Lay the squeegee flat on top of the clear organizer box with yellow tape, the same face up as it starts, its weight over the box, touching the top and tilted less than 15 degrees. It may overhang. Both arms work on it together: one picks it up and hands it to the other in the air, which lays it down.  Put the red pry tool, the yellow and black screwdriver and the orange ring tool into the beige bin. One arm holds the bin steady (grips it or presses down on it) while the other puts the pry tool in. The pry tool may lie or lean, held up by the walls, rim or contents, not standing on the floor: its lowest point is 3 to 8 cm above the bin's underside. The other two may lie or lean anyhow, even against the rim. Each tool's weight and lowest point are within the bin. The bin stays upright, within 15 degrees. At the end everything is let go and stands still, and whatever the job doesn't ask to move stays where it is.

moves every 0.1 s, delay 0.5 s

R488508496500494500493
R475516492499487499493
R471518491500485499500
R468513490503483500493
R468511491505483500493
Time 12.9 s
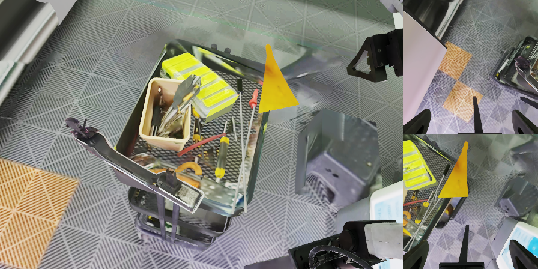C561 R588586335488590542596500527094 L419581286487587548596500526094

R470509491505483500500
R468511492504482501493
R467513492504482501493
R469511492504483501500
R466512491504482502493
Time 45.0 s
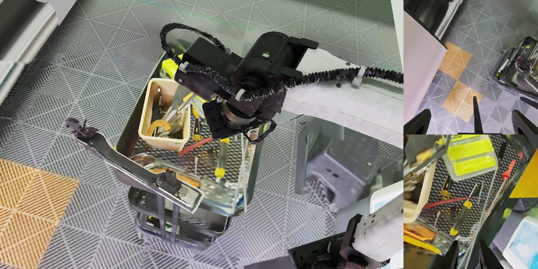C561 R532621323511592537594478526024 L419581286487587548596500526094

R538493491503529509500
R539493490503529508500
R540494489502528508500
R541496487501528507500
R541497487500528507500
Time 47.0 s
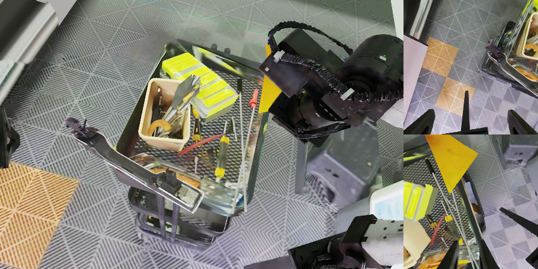C561 R558614321514592538581512442024 L441591290499590543599494514083

R512503489497501498500 L533518513500501499500
R510502491497500499500 L522514512
R507501494 L522514513500499499494
R505501495 L525514514501499499494
R504501496 L534518514500501498500
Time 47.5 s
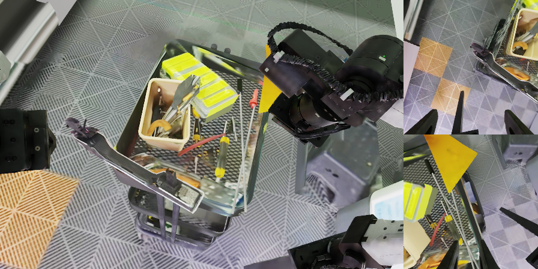C561 R559614321514592538581512442024 L453595293503590543599492510076

R504501496 L524515512
R504501496 L524515513500499499495
R504501496 L528515513500499499495
R504501496 L536519514500501499500
R504501496 L525515512
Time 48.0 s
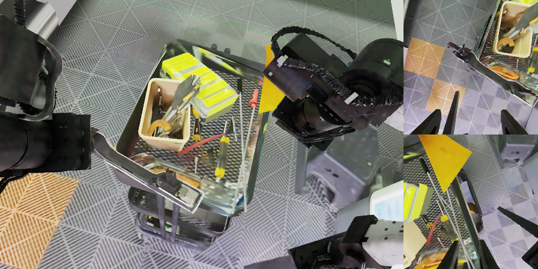C561 R560615319515592536580510441024 L466600295508591541599489505069

R504501497 L524515513500500499494
R503500498 L527515513500500498494
L535519514500501498500
L527514512
L528511513501501498494
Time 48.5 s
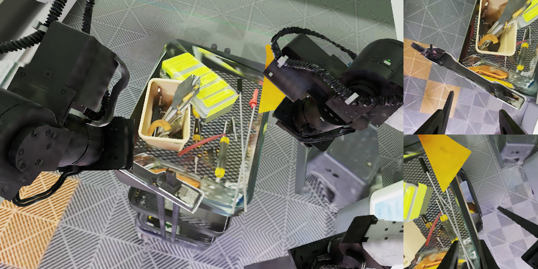C561 R561615319515592536580510441024 L479606298512592538599487500065

L531511514501501497494
L539514516500503497500
L531508513501502497500
L532506514502502496495
L535506514502502495495
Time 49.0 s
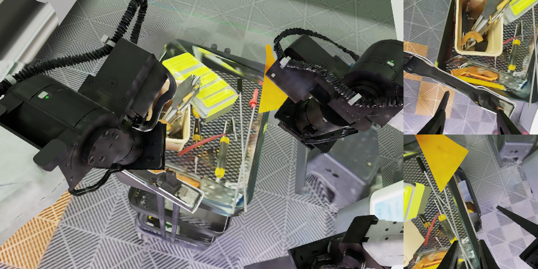C561 R561615318515592535580510441024 L491613301516592535599485496057

L544510516501503495500
L534509512500503496500
L534509512500503495489
L536508512500503494489
L545510514500504494494
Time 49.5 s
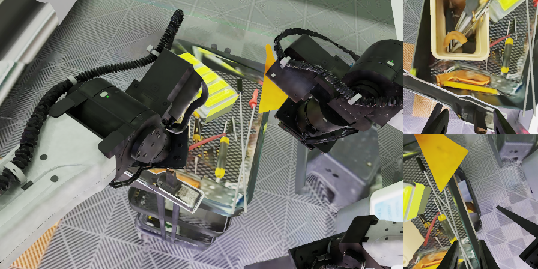C561 R561615318515592535580509441024 L501618304517593533598484493051

L537509510500503495500
L535513509499503495500
L522507507500501495500
L517503507500501496500
L511500503500501497500
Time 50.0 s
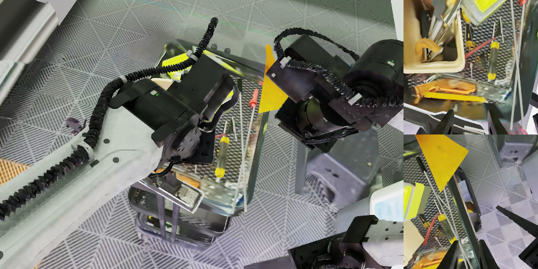C561 R561615318515592535581509441024 L513624308521593531598482489039

L509499503
L509500502
L509500502
L508500502
L508500502
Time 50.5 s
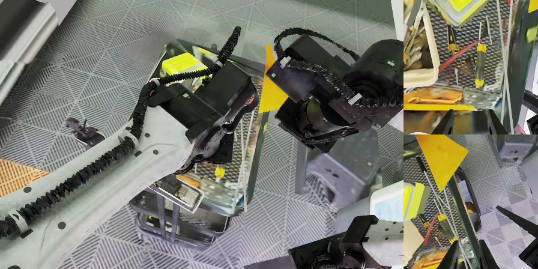C561 R561615318515592535581509441024 L521628310524592530597479486039

L508500502
L508500502
L508500502
L507500502
L505501501
L503500501
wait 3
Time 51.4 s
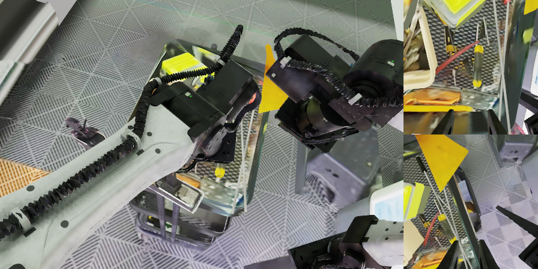C561 R561615318515592535581509441024 L522628311525592530596478486039

hold
R513500504
R526500507
R532500509 L507513504502500497500
R526500509 L513525507505499495500
R517501509501496500500 L516535508505499494500
R510502509501496500500 L513535505504499495500
R502501508501496501500 L510529507504499496500
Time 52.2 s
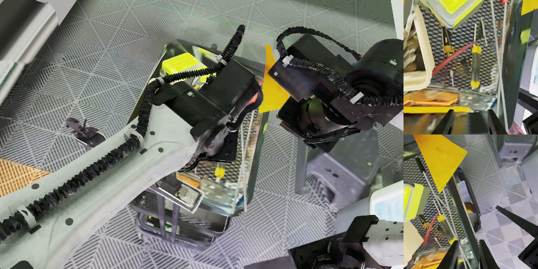C561 R564615319515593534580509440024 L523628311526592530596477486039

R496501508502497502500 L507521506504499496500
R494501507503497502500 L505519505503500497500
R494500507503498502500 L502520502
R494500507503499502500 L500520500501500499500
R494500507503499502500 L499518499
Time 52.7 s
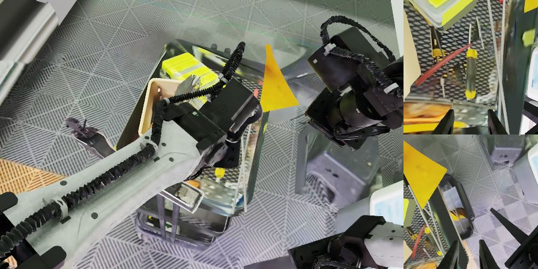C561 R576615320518593532579506439024 L528637313531589533595473485039

R494500507503499503500 L499517498
R494500507503499503500 L499516498
R494500507503499502500 L498518497500500500500
R494500507503499502500 L497517496
R494500507503500502500 L497514496
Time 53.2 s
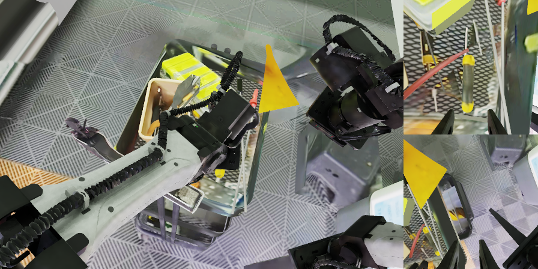C561 R576615320518593532580505440024 L530642315534587537594470484039

R494500507503500502500 L497510497
R495500507503500502500 L497509497
R494500507503500502500 L496509496
R494500507503500502500 L495509496
R495500507503500502500 L495509495
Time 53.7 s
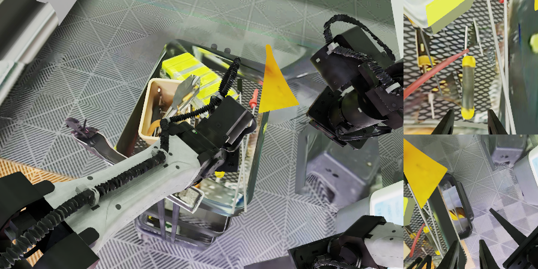C561 R576615320517593532580506441024 L531645315535586538594469484039

R494500507503500502500 L495509495
R494500507503500502500 L495509495
R495500507503500502500 L495509495
R494500507503500502500 L495509495
R494500507503500502500 L496508496
R494500507503500502500 L497504498
R494500507503500502500
R494500507503500502500
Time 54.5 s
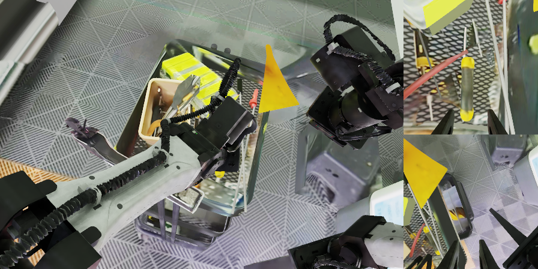C561 R576615320517593532580506441024 L531645316536585538593468484039

R495500506502500502500
R496500505
R498501503
R498501502
R498501501
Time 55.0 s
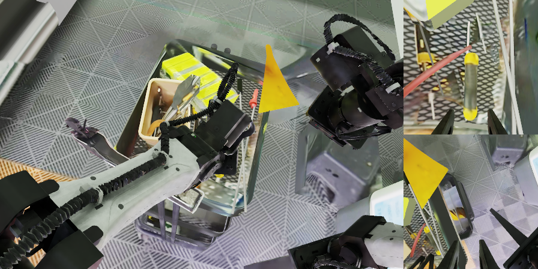C561 R576615320517593533580507441024 L530647315535586537594469484039

R499501501
hold
hold
hold
hold
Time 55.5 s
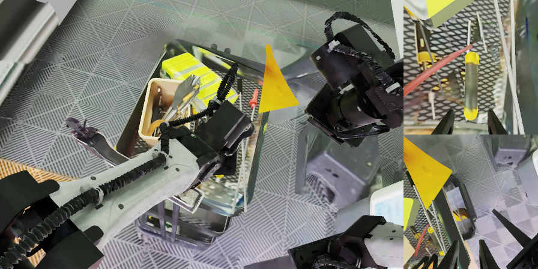C561 R575614321515593535580509441024 L530647314535586537594469484039

hold
L501502500
L503505500
L503506500500500499500
L504509500
L505511499
L505511498498500499500
L505511498
L505510498
L505509498
L504511498
L504512498500500500500
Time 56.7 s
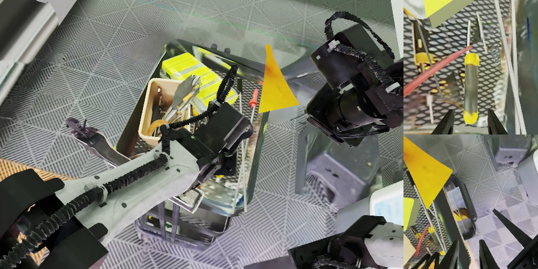C561 R575615321515593534580509441024 L531649315535586538594469484039

L504510498
L504510499
L504509500
L503510501501500501500
L503512500
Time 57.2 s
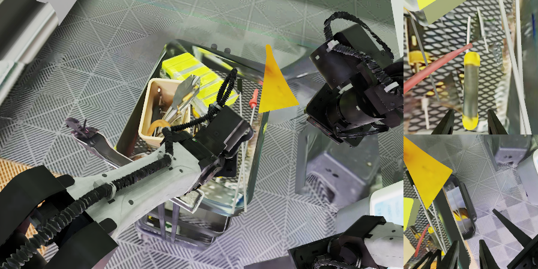C561 R575615321515593534580509441024 L532651315536586537593468485039

L503512500501499502500
L502512500
L502511500
L501511501
L502509500
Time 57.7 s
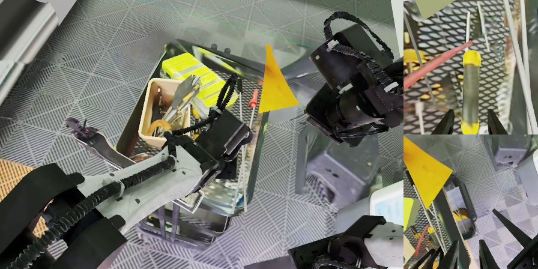C561 R575615321515593534580509441024 L532654315536585537593467484039

L500500500500500500500
L500500500
hold
hold
L499501501500499501461
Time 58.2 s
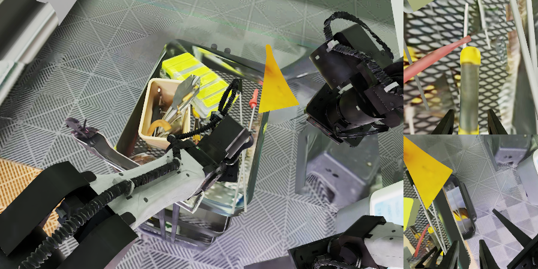C561 R575615321515593534580509441024 L534657314537585537593467484039

L499500501500499501461
L499500501500500501479
L498501501500500501479
L499500501500500501479
L497493501
L494486501
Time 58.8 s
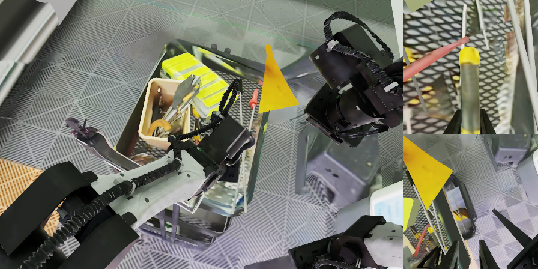C561 R575615321515593534580509441024 L534657314537585537593467484022

L492480501
L490473501
L488466501
L488460503
L494442505503501499490
L499426506504501498490
L501415505504502498490
L499412502503502498490
L492419500
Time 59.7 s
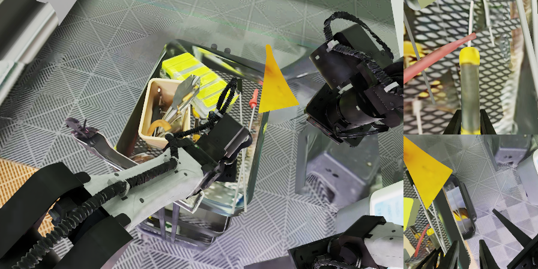C561 R575615321515593534580509441024 L532656313535587535594468486022

L486428498499501503490
L472446502496501506490
L460459507494500508490
L458476506493501509490
L456489508491501511490
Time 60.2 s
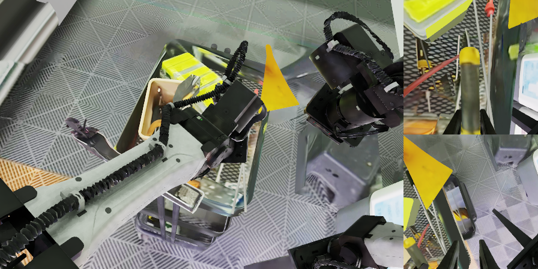C561 R575615321515593534580509441024 L534631317538584538593465485022

L458499508489502512490
L457503510488502513490
L464503505490503510490
L463500504491503509490
L463498505492503509490
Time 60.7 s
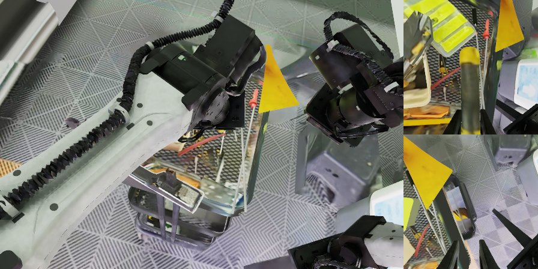C561 R575615321515593534580509441024 L524614323534586538594468489022

L459496511493502509490
L465499507494502508490
L464506504494502508490
L466509503495503508490
L467509506497503507490
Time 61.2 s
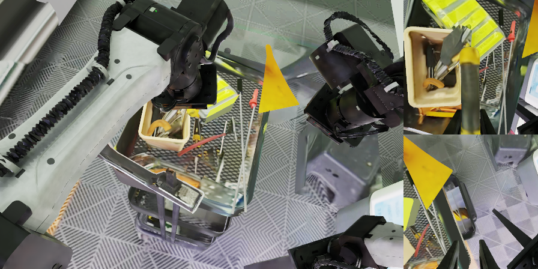C561 R575615321515593534580509441024 L510614330523593530597478494022

L474513505496502507490
L483515501495502506490
L492518497494503506490
L494517496494503505490
L494512495495503505490
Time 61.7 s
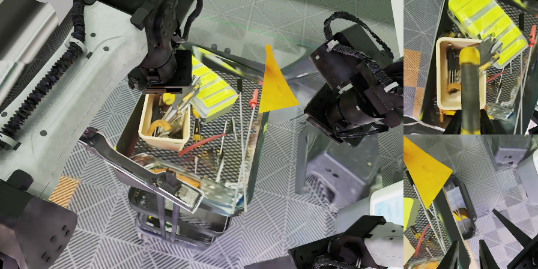C561 R575615321515593534580509441024 L499615335517595526598483496022

L494509495495503504490
L493509495495502504490
L493510495495502505490
L493509495496502505490
L493505495496502504490
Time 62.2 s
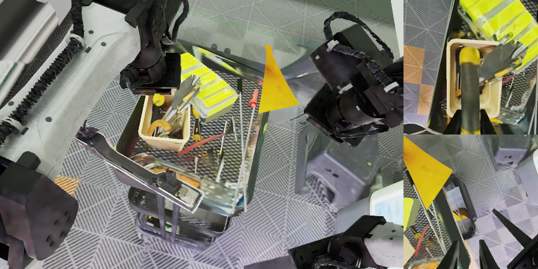C561 R575615321515593534580509441024 L495621337515596522599486497022

L493502495497502504490
L493502495497502504490
L493500496498502503490
L493499496498502503490
L493499495498502503490
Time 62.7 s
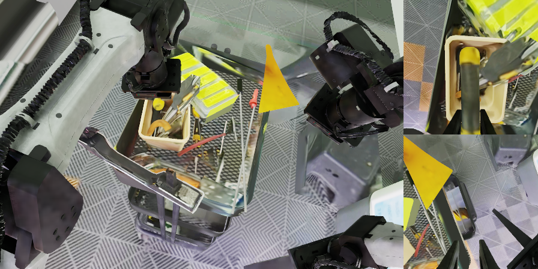C561 R575615321515593534580509441024 L495625337513597519599487497022

L493500495498502503490
L493500495498502503490
L493500495498502503490
L493500495498502503490
L493500495498502504490
L493499495498501503490
L494499496498501503490
L494499497
L495499498
L495498500
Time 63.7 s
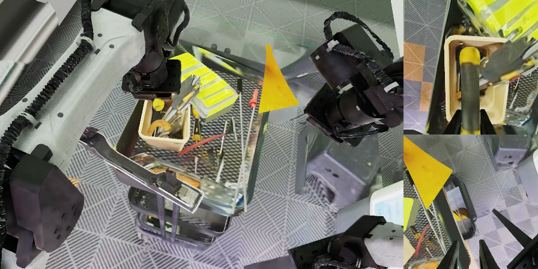C561 R575615321515593534580509441024 L495625337513597519599487496022

L495498500
L496498500
L496499500
L496499500
L495499500
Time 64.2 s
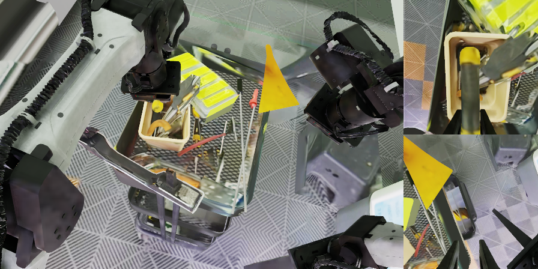C561 R575615321515593534580509441024 L494625336513598517599488495022

L496499500
L496499500
L496499500
L496499500
L495499500
L494502500498500503490
L492504501497500503490
L492505501497500503490
L492507499496499504490
L493508498496499504490
L494506498497500503490
L494507497497500503490
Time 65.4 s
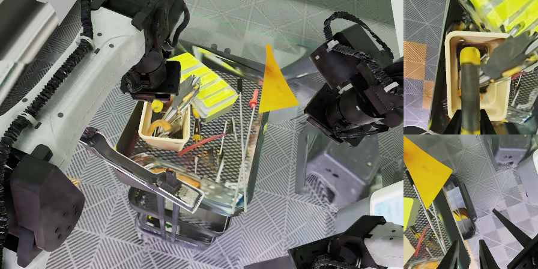C561 R575615321515593534580509441024 L494625336512598517599488495022

L494508497497499503490
L494510497496499503490
L494510497496499503490
L494511497497499502490
L495509499
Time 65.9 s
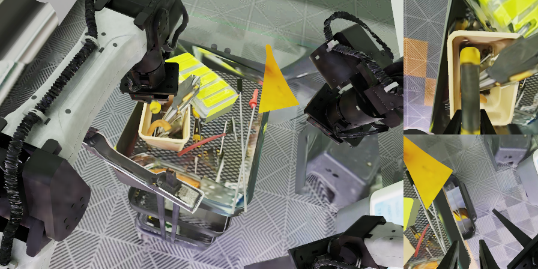C561 R575615321515593534580509441024 L493628337510599513599490496022

L495505499500499501490
L496500501503499500490
L497500502503500500490
L498496504505500500490
L498491505506499499490
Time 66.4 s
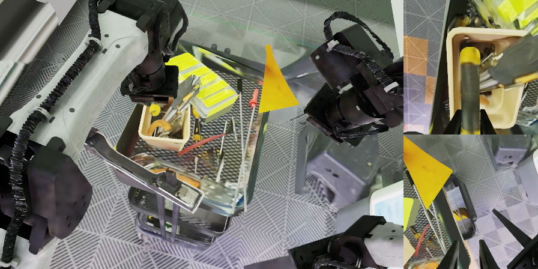C561 R575615321515593534580509441024 L493630336509599510600491496022

L497492505506499499490
L497490504506499499490
L497490504506499499490
L498492504505499499490
L500500500500500500490
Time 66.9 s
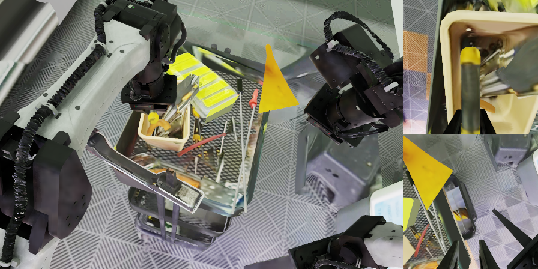C561 R575615321515593534580509441024 L492636335508599507600492496022

hold
hold
hold
L500500503
L501501504
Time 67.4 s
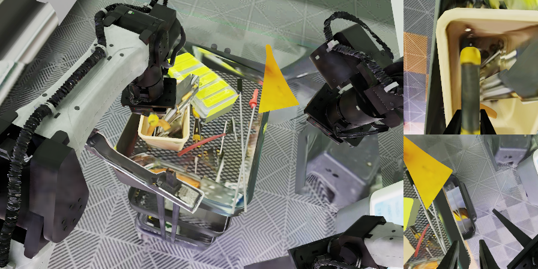C561 R575615321515593534580509441024 L492638335508599508600492496022

L501503505
L500505504
L500505504
L500505504
L500504502
L500504500
L500503499
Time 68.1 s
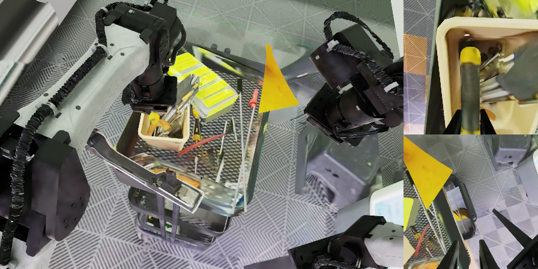C561 R575615321515593534580509441024 L492638336509599509600492496022

L500503499
L500503499
L500504499
L500503499
L500503499
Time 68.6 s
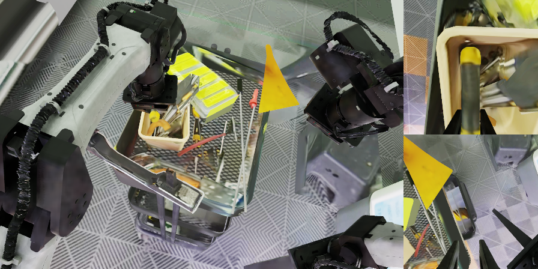C561 R575615321515593534580509441024 L493638338508599510600492496022

L500503499
L500503499
L500503499
L500503499
L500503499
L500503499
L500503499
L499503499
L499503499
L499503499
L499503499
L499503499
L499503499
L499503499
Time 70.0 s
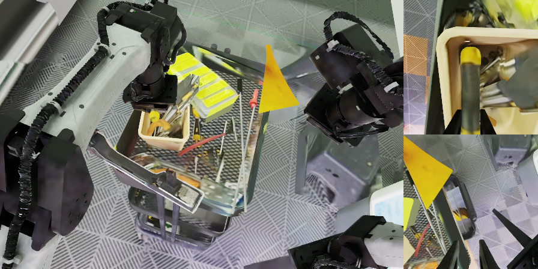C561 R575615321515593534580509441024 L492639338508599509600492496022

L500503499
L500502499
L499503499
L500503499
L500502499
L499503499500500500514
L500502499
L500502499
L498502498499500501490
L498502498499500501490
L499502499500500500494
L501502499
L501502499
L501502498
L501501498500500500506
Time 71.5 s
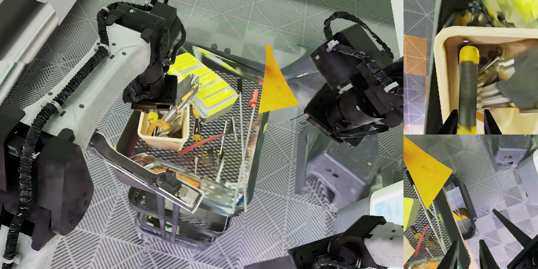C561 R575615321515593534580509441024 L492639338508599509600492496027

L501501498500500500506
L501501498
L500501498
L499502498
L499501498
L500491498502500500500
L500481498504500499500
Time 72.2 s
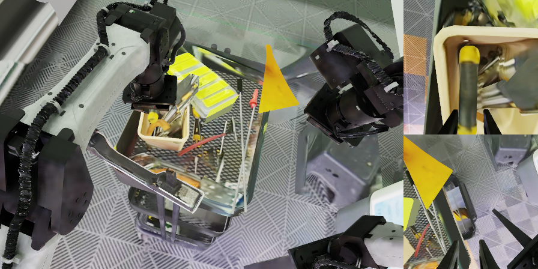C561 R575615321515593534580509441024 L493639338509599509600491496029

L500470498506500498500
L500460499509500497500
R486506500502499501506 L498452497511500497494
R472511500504499502506 L496444496512500497494
R463515500506500503500 L494444495512500498500
R460520502507502503500 L488457491515500500500
R462523503508504503500 L481469487518500501500
R464522503508505503500 L478476487521500501500
R464522503508505503500 L480471498527500500500
R463521504509505503500 L481469506531500500500
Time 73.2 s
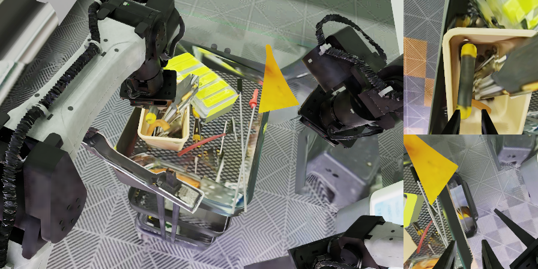C561 R570615321513592536582511444029 L492632337511598514599490495024

R464522503509505503500 L482470507530500500500
R464522503509505503500 L482471507531500500500
R463522503509505504500 L481471506531500500500
R465520503509504504500 L482471505530500500500
R463519503509504504500 L481469505531500500500
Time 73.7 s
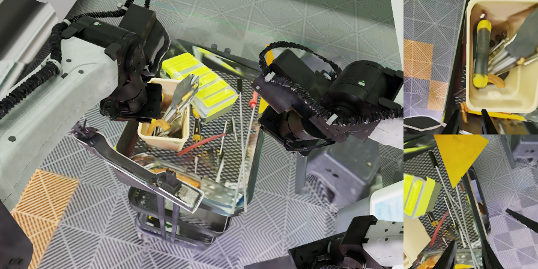C561 R551622321508590543582519446029 L484629326508596525600493494024

R461517504510503505500 L481468505532500500500
R460515504510503505500 L481469504530499500500
R462517505510503506500 L486479507527499500500
R467518506509503506500 L491487511524499499500
R474519506508503505500 L493494511521499499500
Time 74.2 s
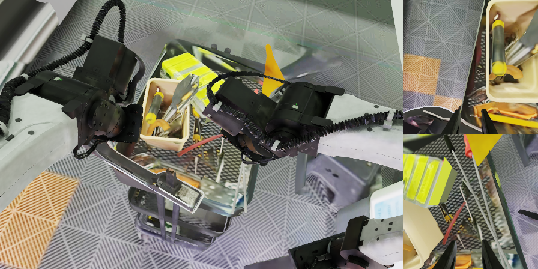C561 R538630320505587549581524447029 L477629321507590543600497491024

R483518505506503504500 L496486513518499499500
R489517503505503503500 L496482511514499499500
R495516502504502502500 L497482508510499499500
R499518500503502500500 L497483507510499499500
R503519499503501499500 L498483506509499499500
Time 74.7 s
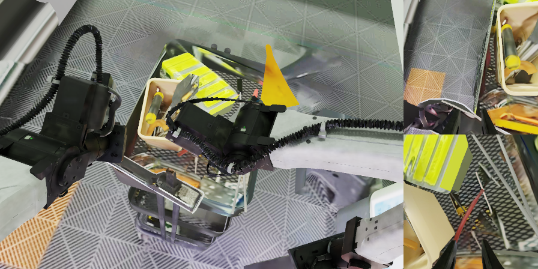C561 R525638320503584554581530449029 L471631317506580560600500490024

R505520498502501498500 L499483506509499499500
R505519497502501498500 L499483506509499499500
R504518498502501498500 L498483506509499499500
R505518497502501498500 L498483506509499499500
R506516497502501497500 L499483506509499499500
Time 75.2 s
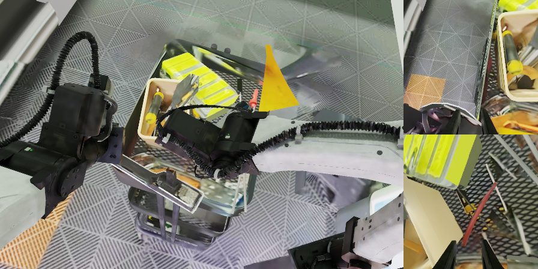C561 R520642322500582557578536449029 L470631319506576565599500490024

R506513497502501497500 L499483506509499499500
R506511497502501497500 L499483506509499499500
R507510497501501497500 L499483506509499499500
R507510496501501497500 L499483506509499499500
R507510496501501497500 L499483505508499499500
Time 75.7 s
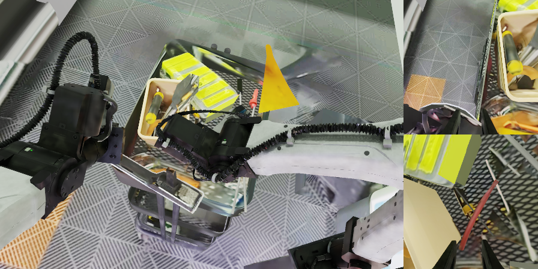C561 R520646322499582558578537449029 L470631319506576565599500490024

R507510496501501497500 L499484504507499499500
R507510497501501497500 L499489503505499499500
R507510496501501497500 L500494502
R507509497501501497500 L500497501
R506507498 L500496501
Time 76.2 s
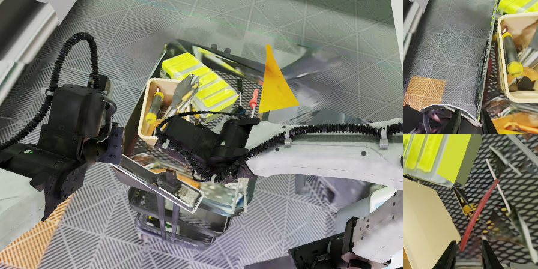C561 R519646322499582558578537449029 L470631319506574567600500490024

R505507498 L500496501
R505507498 L500496501
R505507498 L500496501
R505507498 L500496501
R505507498 L500496501
